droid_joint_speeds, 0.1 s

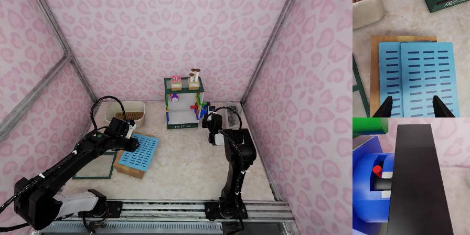R joints 3 114 53 42 -2 1, 529 -265 92, 94 9 -32, 9 -100 -3, 25. L joints -26 70 58 -48 1 -11, 272 165 162, 44 -24 -87, -29 -95 12, 56. Camera -145 -62 880, 64 0 -77, 1 -100 0

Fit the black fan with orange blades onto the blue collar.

[0.00, -0.18, 0.29, -0.91, -0.01, -0.01, 1.00, 0.00, 0.00, 0.00, 0.00, 0.00, 0.00, 0.39]
